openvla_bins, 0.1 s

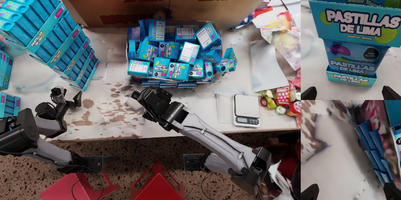R 19 8 690, -15 -24 96, 48 -87 -14, 92. L -435 -44 858, 21 -80 56, 98 16 -13, 92. Camera 844, -1 -31 -95

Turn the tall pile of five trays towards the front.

126 128 129 129 128 127 255 128 128 128 128 128 128 255
